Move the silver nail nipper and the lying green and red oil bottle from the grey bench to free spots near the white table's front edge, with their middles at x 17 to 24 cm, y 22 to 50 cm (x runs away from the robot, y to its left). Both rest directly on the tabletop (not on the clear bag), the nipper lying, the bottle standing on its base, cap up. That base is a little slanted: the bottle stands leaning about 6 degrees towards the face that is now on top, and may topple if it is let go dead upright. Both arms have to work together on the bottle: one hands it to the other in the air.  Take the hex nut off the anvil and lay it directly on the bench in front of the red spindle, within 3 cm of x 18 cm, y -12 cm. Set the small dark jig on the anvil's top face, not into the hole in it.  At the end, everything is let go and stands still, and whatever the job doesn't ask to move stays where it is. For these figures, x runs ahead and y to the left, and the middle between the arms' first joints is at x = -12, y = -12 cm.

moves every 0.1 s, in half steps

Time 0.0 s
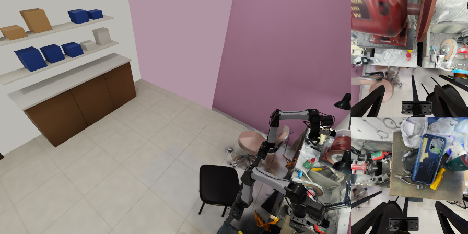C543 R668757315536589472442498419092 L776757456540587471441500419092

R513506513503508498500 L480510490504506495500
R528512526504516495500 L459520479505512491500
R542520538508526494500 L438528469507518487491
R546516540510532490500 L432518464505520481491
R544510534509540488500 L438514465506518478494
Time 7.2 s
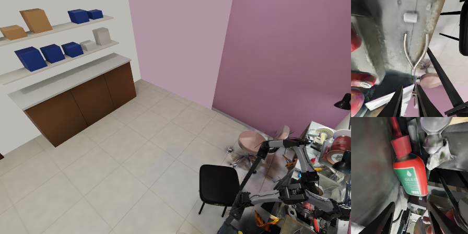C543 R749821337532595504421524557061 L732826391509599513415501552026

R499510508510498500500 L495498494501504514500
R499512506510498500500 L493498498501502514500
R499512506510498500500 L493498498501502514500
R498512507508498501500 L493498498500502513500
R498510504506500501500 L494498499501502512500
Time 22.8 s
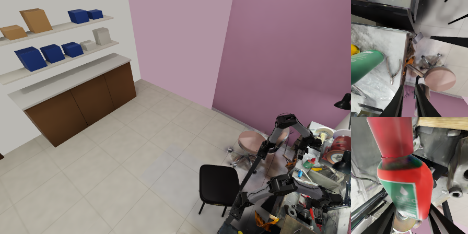C543 R733806351532595502410530531057 L775821464505599490412509547023

R478402563475474471490 L415470482488482524500
R480400569476472468490 L413466479488482527500
R478402570474470467490 L412460474486480528500
R479410561477474470490 L419464477488482527500
R478410567474470467490 L415458472488482530506
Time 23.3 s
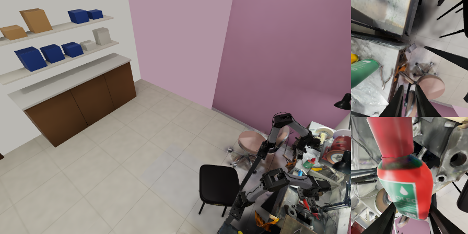C543 R726801364537593497408537509057 L765817460496598483408503538024

R480410569475468464490 L412452467486482534506
R481418555480474467490 L422456471488484530500
R483416563478472464490 L425446464488484530506
R483418566475470461490 L426436456486484531505
R486424554480476465490 L440440461488486527500
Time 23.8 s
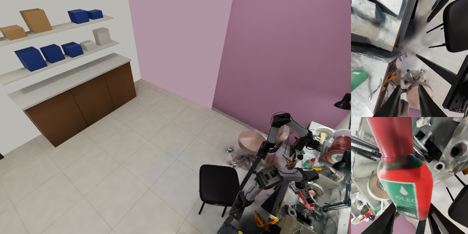C543 R721799377543590493410542486057 L754812453483596476406491532033

R488424560482472463490 L440434458486486528506
R490424559481472459490 L436430453487486533506
R491428545484478462490 L443436458489488529500
R490428559485474461490 L439434456489488531505
R494426560484472457490 L432432454490486536505
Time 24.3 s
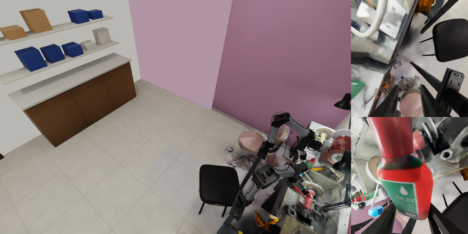C543 R717799387551586492418545466057 L748805445473591469406481528041

R494430548487478460490 L441440462492488532500
R492430559488474459490 L439436456490488536506
R495428559487472457490 L435434454489486539506
R497428548491478459490 L442440461491490535500
R495426556491474459490 L439436456490488536506
